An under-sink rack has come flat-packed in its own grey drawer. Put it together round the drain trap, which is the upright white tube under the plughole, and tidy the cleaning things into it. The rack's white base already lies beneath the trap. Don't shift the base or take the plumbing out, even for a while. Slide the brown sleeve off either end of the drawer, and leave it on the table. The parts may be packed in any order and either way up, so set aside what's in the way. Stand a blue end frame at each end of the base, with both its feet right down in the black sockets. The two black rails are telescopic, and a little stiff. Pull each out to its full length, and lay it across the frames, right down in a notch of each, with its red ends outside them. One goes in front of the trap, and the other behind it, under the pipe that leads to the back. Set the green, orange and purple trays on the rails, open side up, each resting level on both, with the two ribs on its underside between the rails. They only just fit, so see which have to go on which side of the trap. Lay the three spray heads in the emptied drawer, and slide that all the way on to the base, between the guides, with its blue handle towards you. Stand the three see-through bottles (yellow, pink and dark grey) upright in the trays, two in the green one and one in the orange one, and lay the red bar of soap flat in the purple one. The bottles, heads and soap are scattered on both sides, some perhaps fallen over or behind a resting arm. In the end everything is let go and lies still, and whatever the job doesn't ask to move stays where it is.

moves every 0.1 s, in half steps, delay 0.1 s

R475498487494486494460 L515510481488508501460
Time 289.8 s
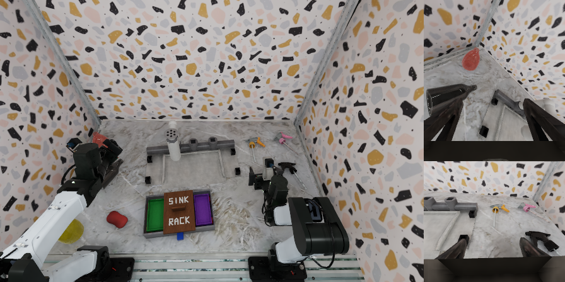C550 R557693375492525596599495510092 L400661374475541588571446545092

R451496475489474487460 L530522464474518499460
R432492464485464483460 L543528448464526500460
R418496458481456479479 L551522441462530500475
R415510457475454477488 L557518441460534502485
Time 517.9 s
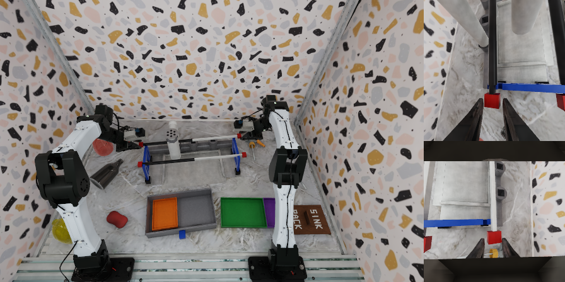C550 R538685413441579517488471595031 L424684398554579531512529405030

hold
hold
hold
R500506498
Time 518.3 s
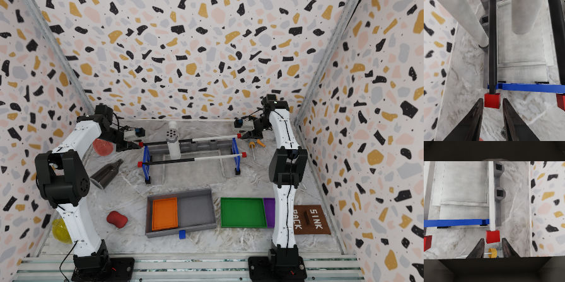C550 R538684413441579518488470595031 L424684398554579531512529405030

R498508498
R498508498
R492512500 L500504502
R488516501 L500510504
R490516503 L500512504
R492514502 L498512502
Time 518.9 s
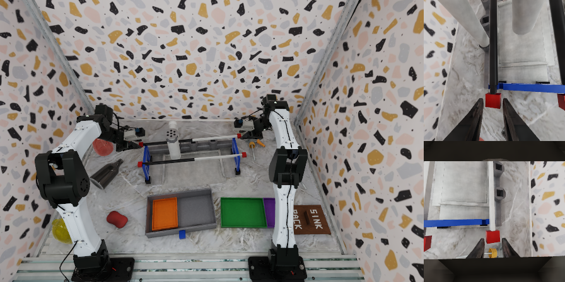C550 R538684413441579517489471595031 L424683399553578531511530405030

R492506502 L498512500
R492506502 L500514498
R492506500 L500514498
R492504500500498500469 L500514498496500500470
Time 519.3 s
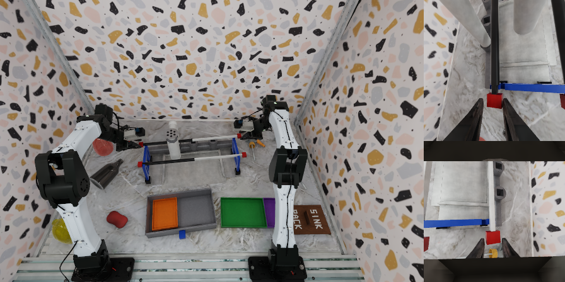C550 R538685413441579518489471595031 L424683399553578532511531406030

R494504500500498500469 L500514496496500500470
R496504498498500500477 L500514496496500500478
R496504498498500500477 L500512496496500500478
R496504498500500500477 L500506496496500500478
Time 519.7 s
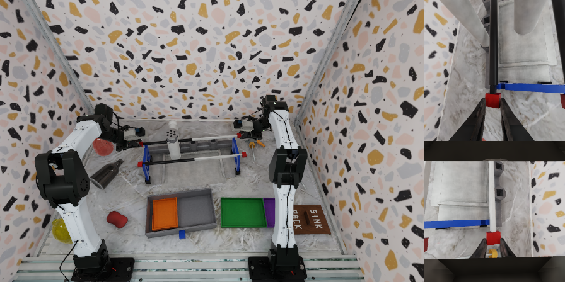C550 R538685413441579518489471595024 L424683399553578532511531406023

R496504498 L500500496
R496504498
R496498500 L500500496
R496492498 L500500496
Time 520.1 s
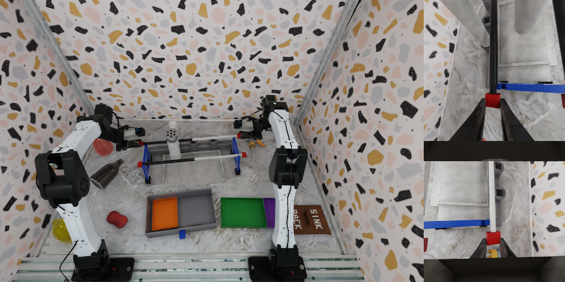C550 R537685413441579518489470595024 L424683399553578532511531406023

R498492500 L500500496
R498492500
R498494502
R498498502
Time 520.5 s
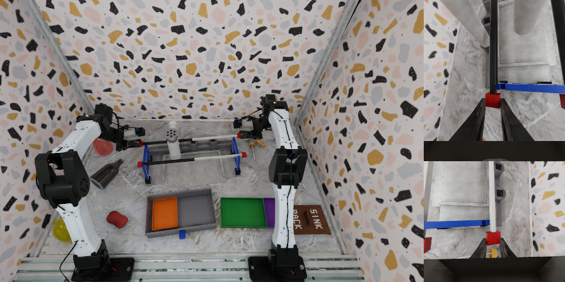C550 R537684413442579518489471595024 L424683399553578532512531406023

R498500504
R498502506 L500506498
R498502506 L500506500
R498502506 L500506500
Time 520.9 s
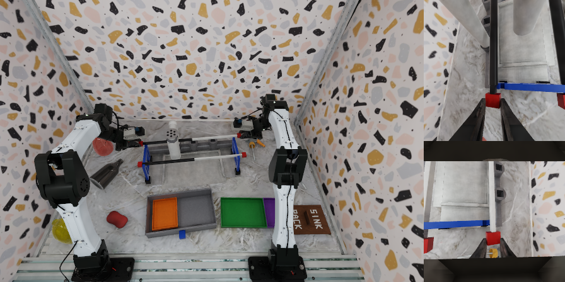C550 R537684413442580517489471595024 L424682399553579532512530405023

L500506500
L500506500
L500504498
hold
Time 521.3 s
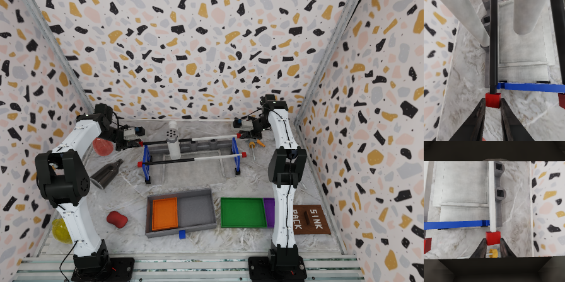C550 R537684413442580517489472595024 L424683399553579531512530405023

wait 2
R502498496 L502502496
R507498490 L502502494
R509498487 L502502494
R509492487 L502500494
R509492489 L502502492
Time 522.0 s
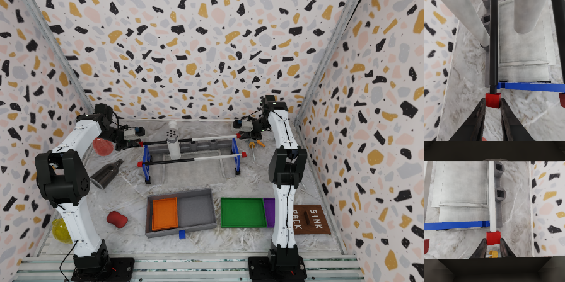C550 R537685413441579517489471595024 L423683399553579532511530405023

R509492489 L502502492
R509492489 L504500492
R509492489 L502500492
R509492489 L502500494
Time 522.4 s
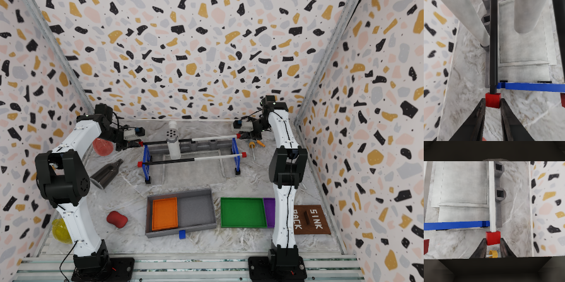C550 R537685413441579518489470595024 L423683399553579532511531406023

R507492490 L500498494
R505492490 L502500496
R504492492
R504494492
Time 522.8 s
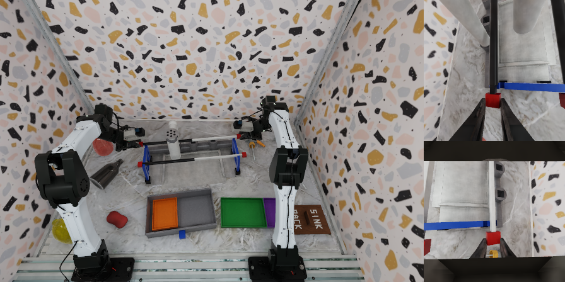C550 R537685412441579518489470595024 L424683399553579532511531405023

R502494494
R502496496
hold
hold
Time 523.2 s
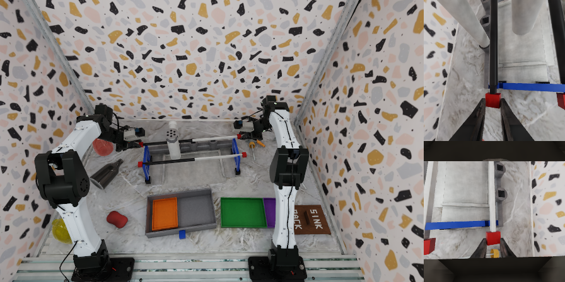C550 R537684411441579517489471595024 L424683398554578531511530405023

hold
R504498502 L500498502
R510498501
R508498502
R506500504
R506502506 L498500504
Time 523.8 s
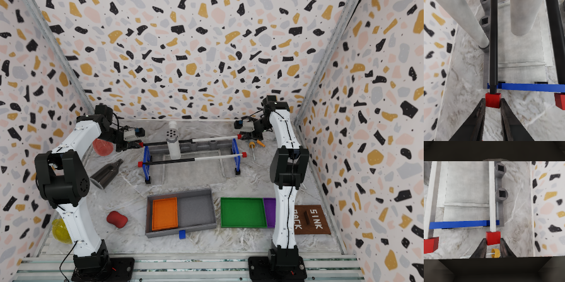C550 R538684411441579516489472595024 L424683398554578530511529405023

R504502506 L498500504
R504502506 L498500504
R504502508 L496500504
R502502508 L496500504
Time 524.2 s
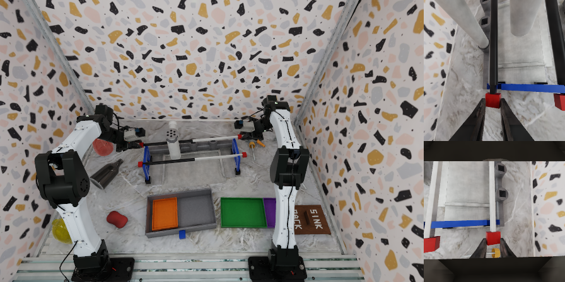C550 R538684411441579516489472595024 L424683398554578530511529405023

R502504508 L496500504
R500508508 L496500504
R500508508 L498500502
R500508508 L498500502
R500508506
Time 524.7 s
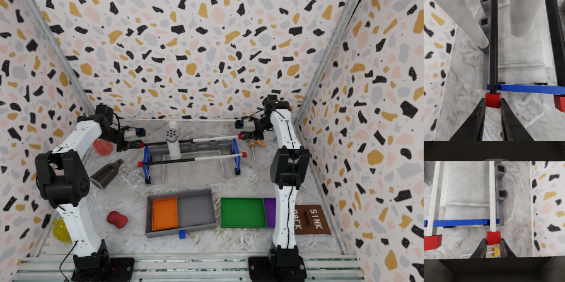C550 R538683410441579516488472595024 L425683398554578530512529405023

R500508506 L496500502
R500508504
R500508504
R500508502
